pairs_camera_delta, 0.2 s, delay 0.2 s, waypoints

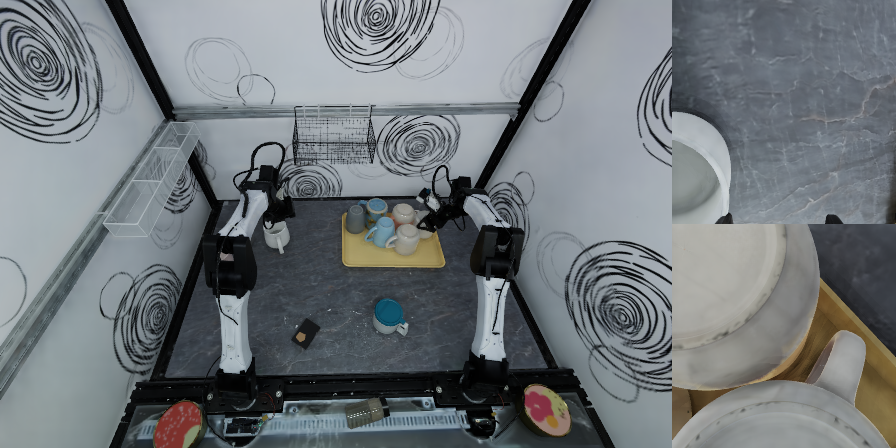R 347 -13 1074, -48 26 83, 65 -53 54, 82. L -172 -29 988, 23 25 94, 95 -28 -16, 40. Camera 875, 0 -65 -76

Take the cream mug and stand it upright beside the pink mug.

R: position x=-2 y=-54 z=-73 rotation rx=+4.9 ry=+0.2 rz=-0.1 grip=-42 | L: position x=+13 y=-15 z=-35 rotation rx=+7.4 ry=+6.2 rz=-5.3 grip=+1
